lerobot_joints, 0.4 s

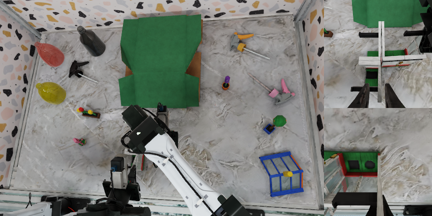R joints 44 99 81 -73 0 43, 223 -89 111, 0 -1 -100, 1 -100 1, 5. L joints -85 92 66 -56 -47 -79, 148 15 141, 74 -3 -67, -5 -100 -1, 23. Camera 146 -210 844, 27 18 -95, 4 -98 -17
{"right_j1.pos": 43.9, "right_j2.pos": 98.8, "right_j3.pos": 80.9, "right_j4.pos": -72.6, "right_j5.pos": 0.1, "right_j6.pos": 43.1, "right_grip.pos": 5, "left_j1.pos": -84.7, "left_j2.pos": 92.2, "left_j3.pos": 65.7, "left_j4.pos": -56.0, "left_j5.pos": -47.0, "left_j6.pos": -78.7, "left_grip.pos": 25}

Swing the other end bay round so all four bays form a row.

{"right_j1.pos": 43.9, "right_j2.pos": 98.8, "right_j3.pos": 80.9, "right_j4.pos": -72.6, "right_j5.pos": 0.1, "right_j6.pos": 43.1, "right_grip.pos": 0, "left_j1.pos": -84.8, "left_j2.pos": 92.4, "left_j3.pos": 65.7, "left_j4.pos": -54.9, "left_j5.pos": -46.6, "left_j6.pos": -78.1, "left_grip.pos": 24}
